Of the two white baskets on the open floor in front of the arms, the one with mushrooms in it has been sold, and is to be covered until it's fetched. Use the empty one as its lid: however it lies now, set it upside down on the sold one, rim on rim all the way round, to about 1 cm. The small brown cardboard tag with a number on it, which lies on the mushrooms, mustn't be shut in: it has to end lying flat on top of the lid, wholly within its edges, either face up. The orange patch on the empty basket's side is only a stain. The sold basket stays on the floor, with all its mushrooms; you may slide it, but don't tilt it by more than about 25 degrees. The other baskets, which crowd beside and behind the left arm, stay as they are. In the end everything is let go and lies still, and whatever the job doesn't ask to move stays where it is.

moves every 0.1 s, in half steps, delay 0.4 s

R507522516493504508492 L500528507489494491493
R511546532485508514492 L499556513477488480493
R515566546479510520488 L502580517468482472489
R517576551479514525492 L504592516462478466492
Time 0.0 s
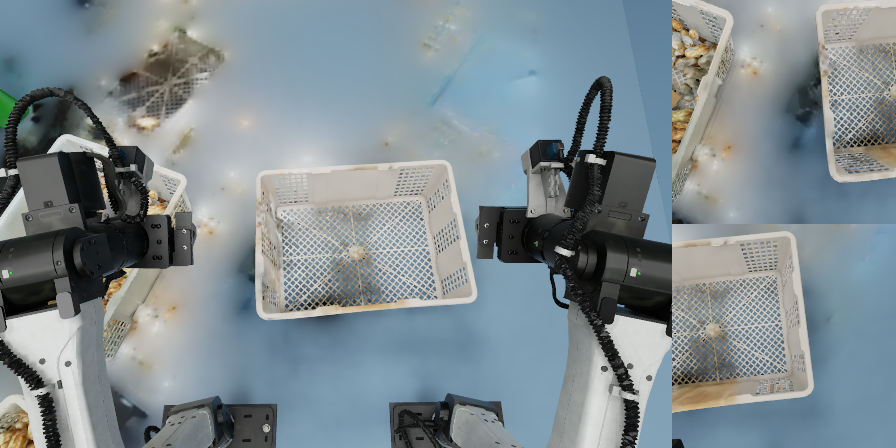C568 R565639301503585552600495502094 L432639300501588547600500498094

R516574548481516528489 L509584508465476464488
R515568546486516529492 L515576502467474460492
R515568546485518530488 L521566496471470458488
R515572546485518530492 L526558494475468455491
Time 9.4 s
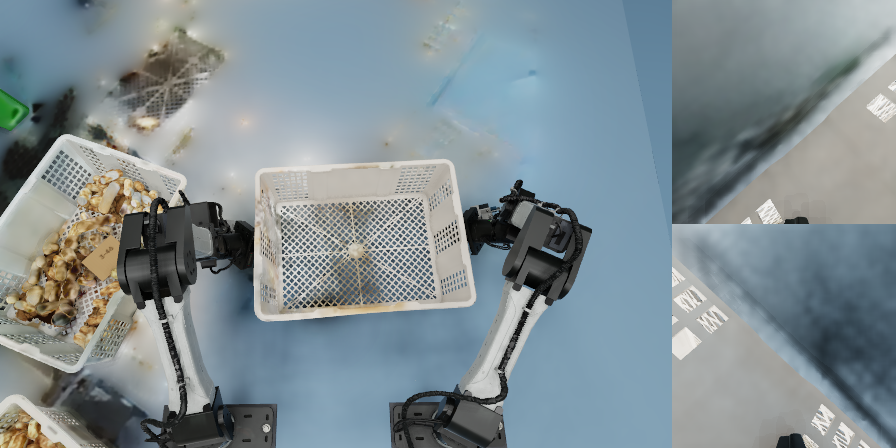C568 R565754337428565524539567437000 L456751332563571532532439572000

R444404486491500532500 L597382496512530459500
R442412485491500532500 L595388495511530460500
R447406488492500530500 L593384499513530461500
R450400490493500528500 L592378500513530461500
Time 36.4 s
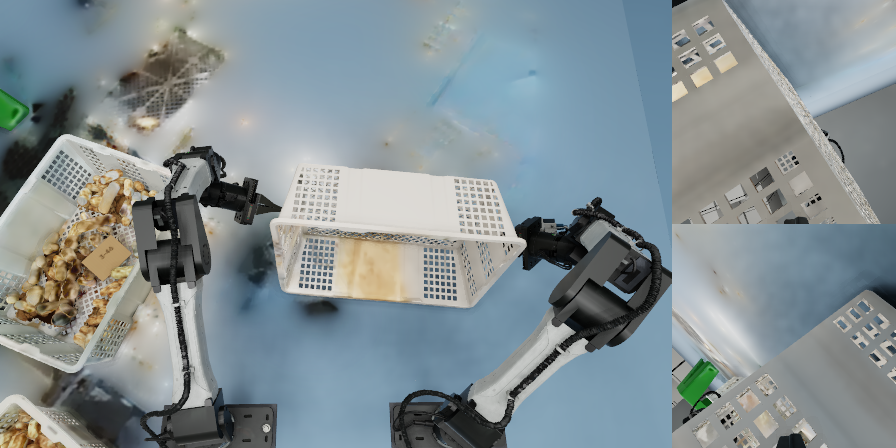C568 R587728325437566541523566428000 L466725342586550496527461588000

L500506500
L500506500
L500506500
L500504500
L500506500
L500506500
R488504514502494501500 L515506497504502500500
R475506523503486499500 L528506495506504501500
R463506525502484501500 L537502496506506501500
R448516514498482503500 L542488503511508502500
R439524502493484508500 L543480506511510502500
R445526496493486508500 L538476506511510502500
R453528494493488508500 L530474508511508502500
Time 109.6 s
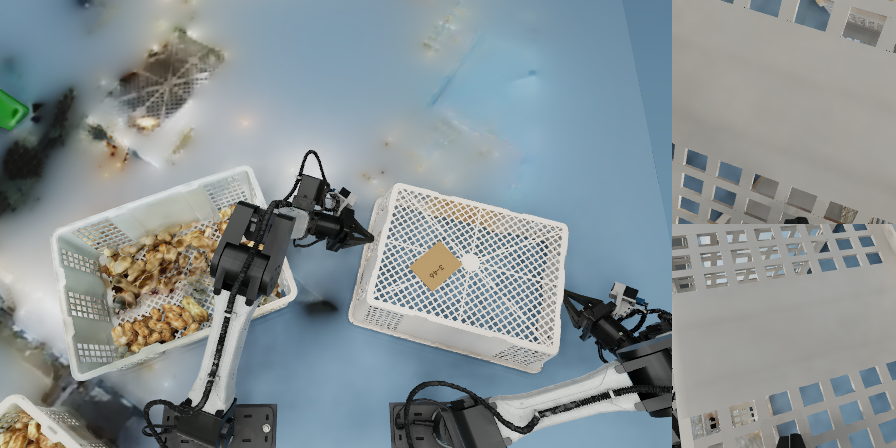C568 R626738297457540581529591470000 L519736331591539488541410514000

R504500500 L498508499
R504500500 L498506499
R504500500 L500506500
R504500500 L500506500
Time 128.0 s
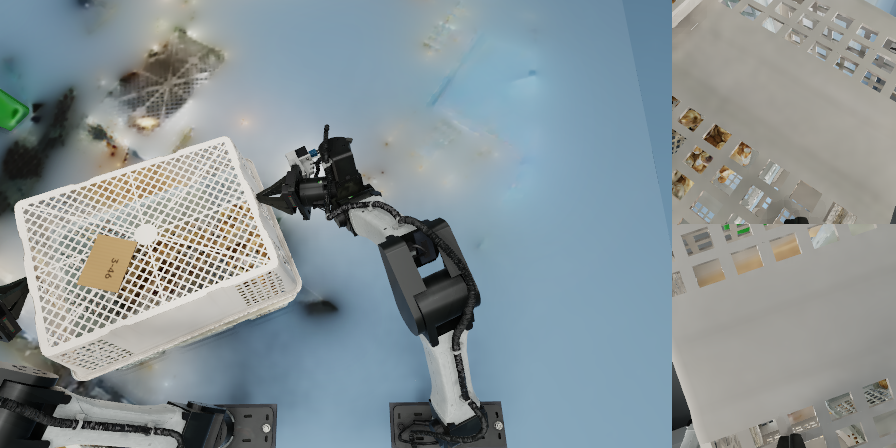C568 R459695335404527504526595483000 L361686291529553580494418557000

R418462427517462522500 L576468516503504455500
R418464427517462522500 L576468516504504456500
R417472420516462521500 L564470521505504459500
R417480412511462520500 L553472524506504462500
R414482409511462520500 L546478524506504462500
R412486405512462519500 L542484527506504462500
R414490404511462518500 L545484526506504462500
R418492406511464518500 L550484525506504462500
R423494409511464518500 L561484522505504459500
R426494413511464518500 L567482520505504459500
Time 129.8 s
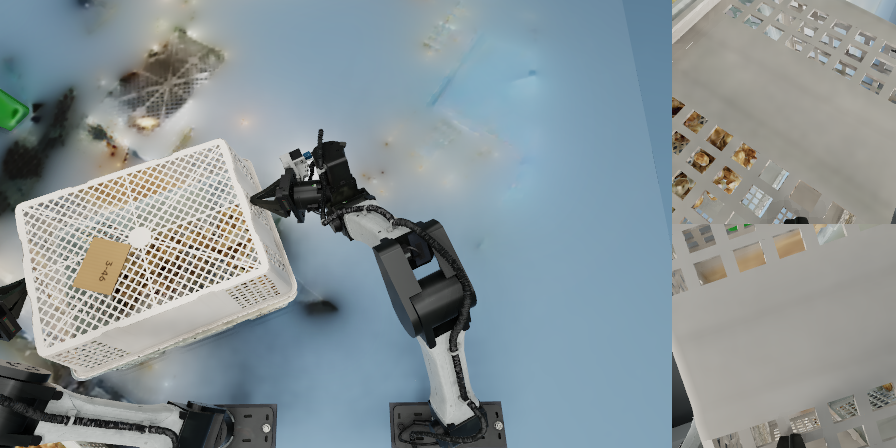C568 R456696333403525504525596484000 L357692292529553580494418556000

R428504412509464517500 L576490516500506456500
R428504412507464516500 L576490516500506456500
R430504413508464514500 L576490516500506456500
R428504412508464514500 L576490516500506456500
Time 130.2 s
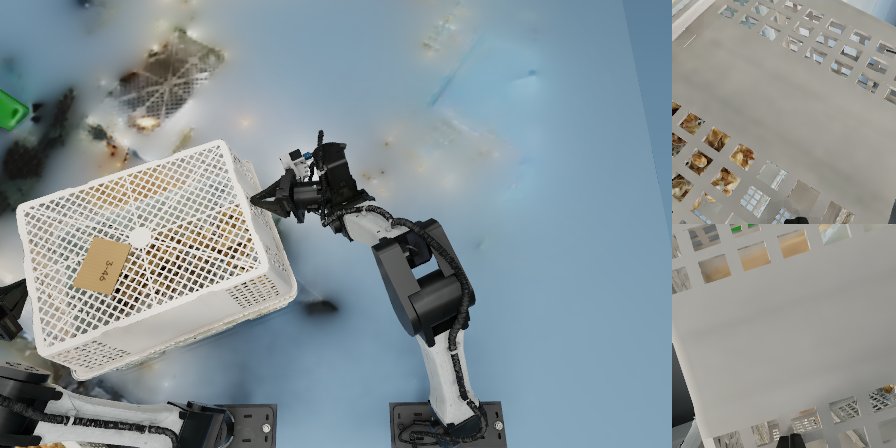C568 R456696334403525504524596485000 L357692292528551581493417555000

R428504412508464514500 L578490517500506456500
R428504412508464514500 L576490516500506456500
R441504426506470513500 L564494514500504463500
R453502441506476510500 L551496511501504470500
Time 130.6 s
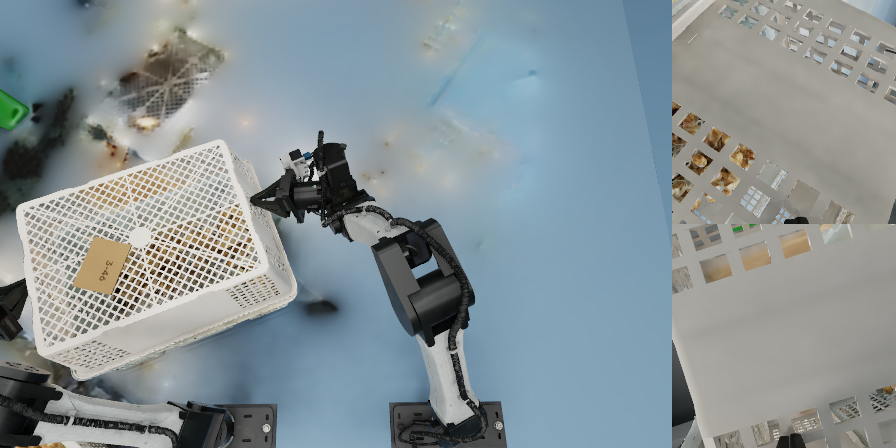C568 R456696334403524505524596485000 L357692292528551581493417555000

R463502453503482506500 L540498507500504477500
R473502466501486505500 L528500504500502484500
R483502481501492503500 L515502502501502491500
R494500494500498500500 L503504499500500500500
R504498498 L493502496
R513496501 L482500492
R527490509 L468496484
R538480515507496504500 L457490478
R551460527512502507514 L466474459499496497514
R558440536517506510510 L474462441499488497510
R561424538523510511529 L485452431498484499529
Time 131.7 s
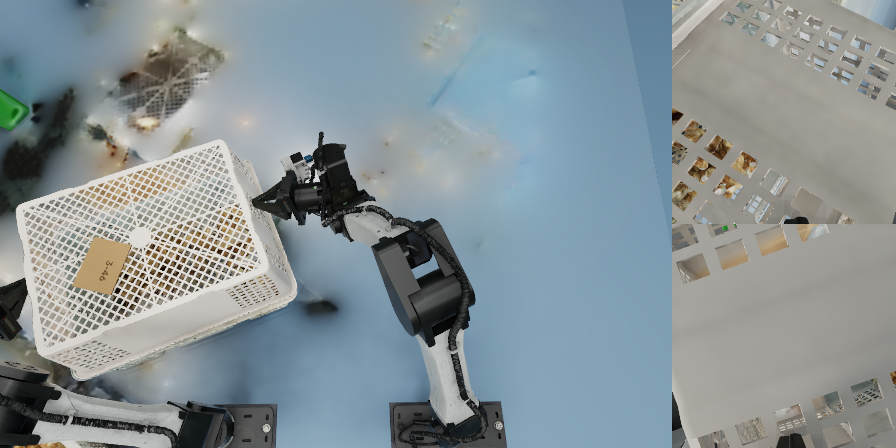C568 R456698333404526504525595482000 L356693293528551581494417555000

R561422535523510511520 L486442429501484503521
R549440524520508509512 L494438443501486505512
R552450518517508507523 L497426445501486510523
R551458516515508506523 L500420444500486512522
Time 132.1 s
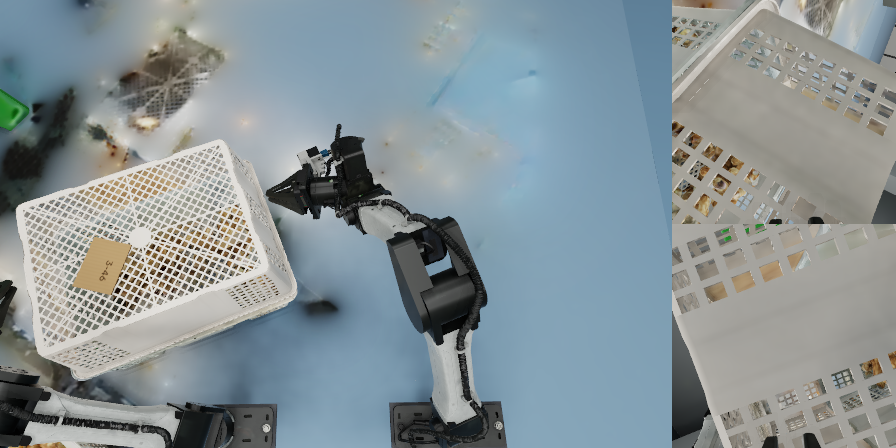C568 R465695337404527507525595480016 L348692288525551582495416554016

R550462513516508505512 L502426448501488510511
R547464511516508505523 L504436449500488507523
R538470506514506504522 L509448457500490504523
R530476504511504504512 L512450463499492502512
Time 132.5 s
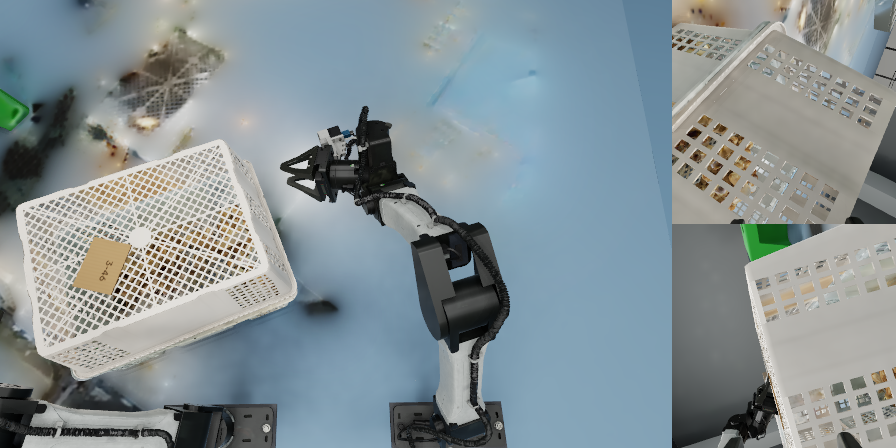C568 R474685344404523516521597486047 L345688280517551584492416553048

R524480502510502503500 L514452469499492502500
R521486500510502503500 L514452471499494502500
R519486499510502503518 L515454474500494504518
R517486498510500503518 L517454475498494503518
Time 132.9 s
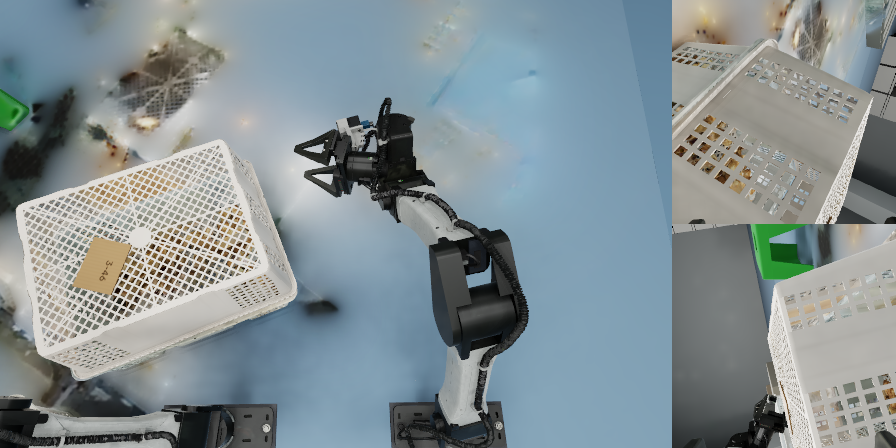C568 R481679347405521523519597489075 L342683274510551585493415552076

R517486498510500503510 L517456475500494504510
R517486498510500503500 L514456476500494504500
R514486496510500503500 L514460476499494502500
R509490496510500503500 L514464480
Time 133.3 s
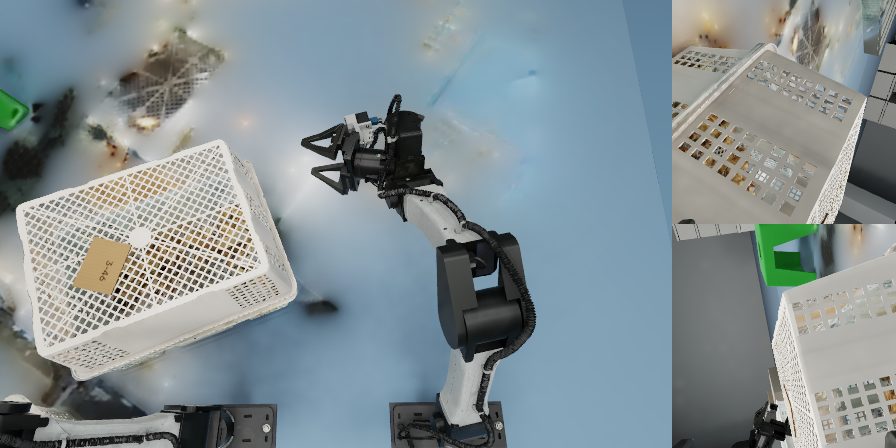C568 R485677348406521526519598489088 L342681271507551585493415552089

R504494493508498502500 L513466485
R503496495508498502500 L517466487
R503496495508498502500 L516466488
R503496495508498502500 L516466488
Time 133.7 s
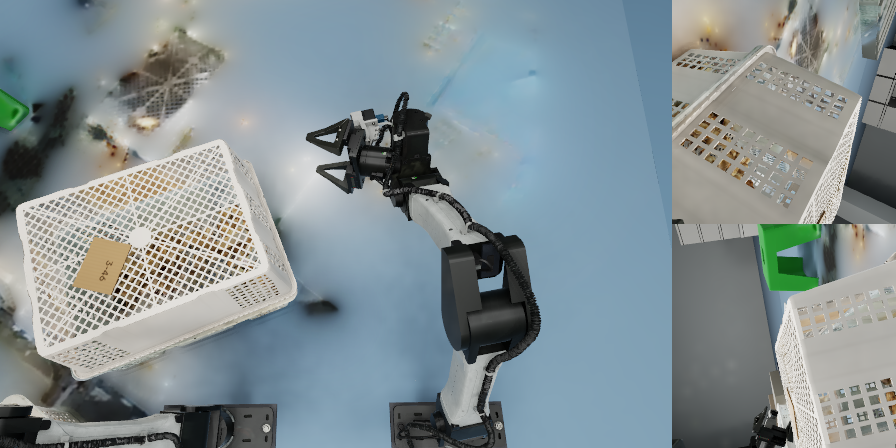C568 R487676349406520527518598490093 L342680269505552586493415552093

R502494497510498503500 L516466488
R500490500511498502500 L514470487
R499488502511500502500 L511482493
R499490502508500502500 L506496497
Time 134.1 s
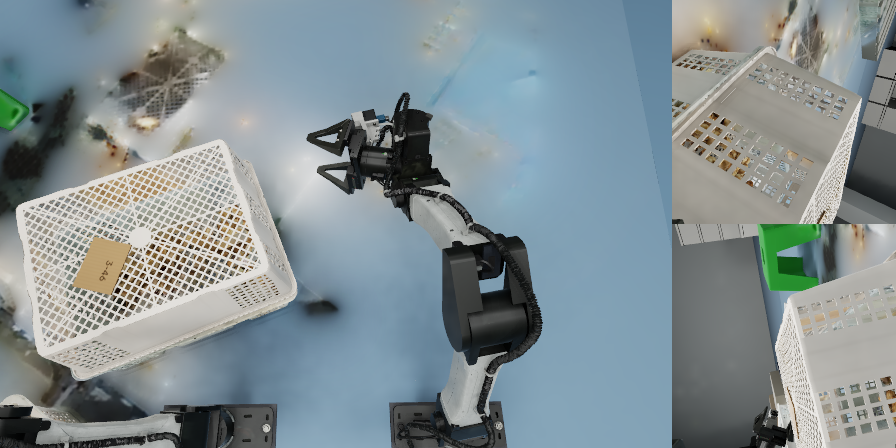C568 R487676348406520527518598489093 L342679269505552586493415552093

R499492502 L504506500
L502508501
L500508500
L497506501
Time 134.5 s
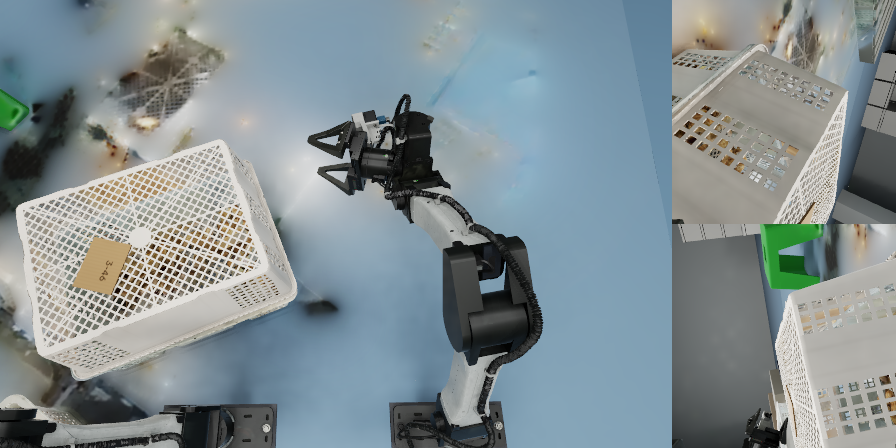C568 R487676348406519527517598492093 L343674267503552586493415552093

L497504501
R500504500 L497504501
L497504501
R500504500 L497504501
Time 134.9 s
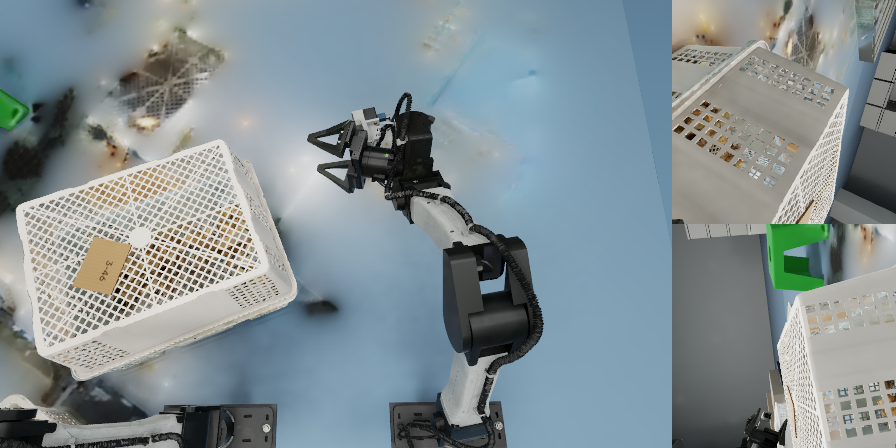C568 R487675348405517528517598495093 L344675267504552586492415552093

R500504500 L498504499
L497504501
L497504501
L498504499
L498504499
L497504501
L498504499
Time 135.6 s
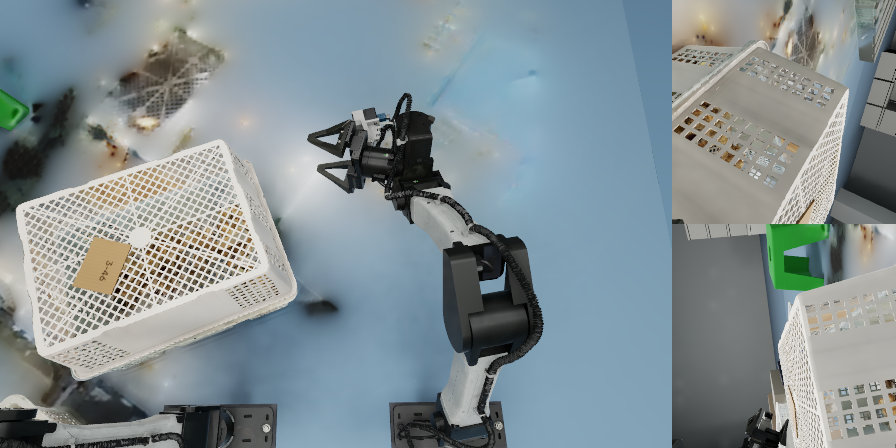C568 R487675348405517528517598495093 L344675267504552586492415552093

hold
hold
hold
hold
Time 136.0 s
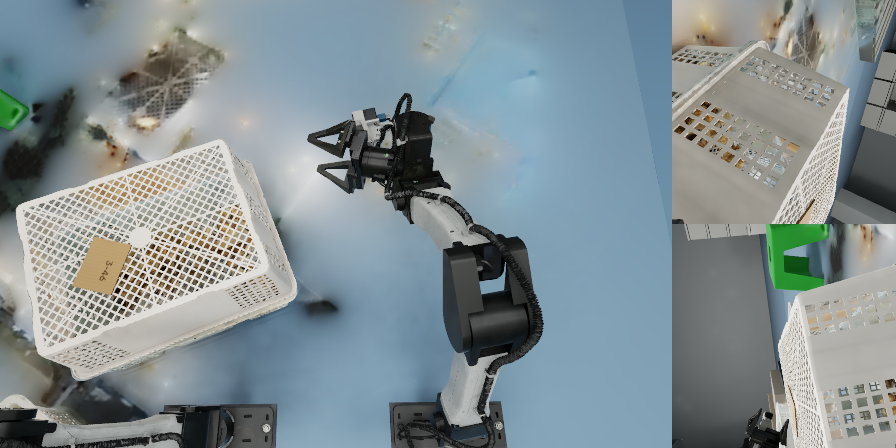C568 R487675348405517528517598494093 L344675267504552586492415552093

hold
hold
hold
hold
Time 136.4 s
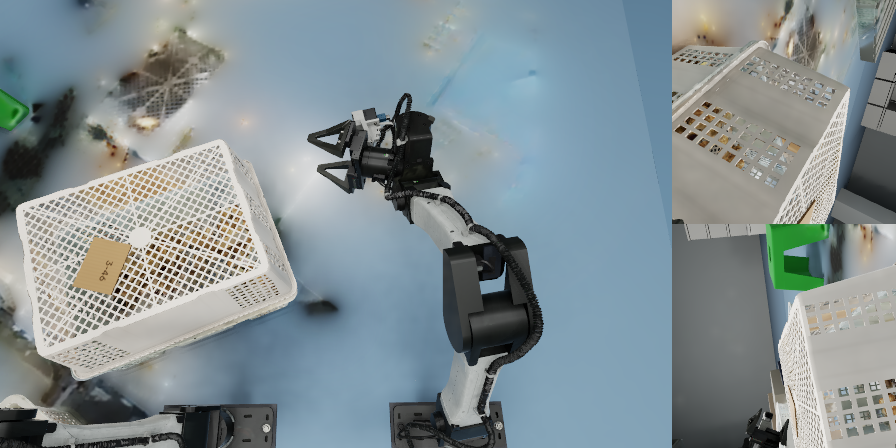C568 R487675348405517528517598494093 L344675267504552585492415552093

hold
hold
hold
hold
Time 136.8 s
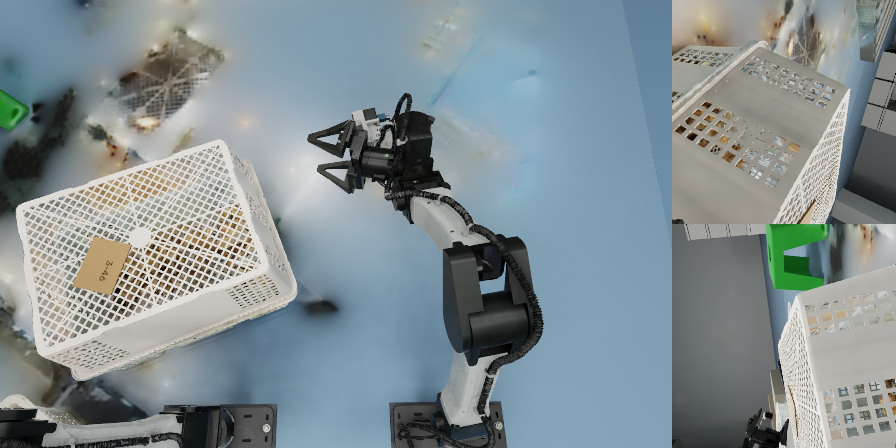C568 R487675348405517528517598494093 L344675267504552585492415552093

done
